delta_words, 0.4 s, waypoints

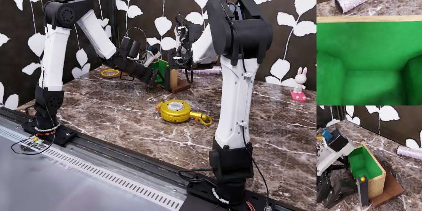R 66 334 966, -19 30 93, 98 -1 20, 30. L -17 469 1110, 66 53 53, 62 1 -78, 85. Camera 527, -1 48 88, 100 1 0

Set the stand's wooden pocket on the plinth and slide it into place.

R right 0 open 1 L right 11 down 17 away 6 tipnear 2 tipleft 2 open 1
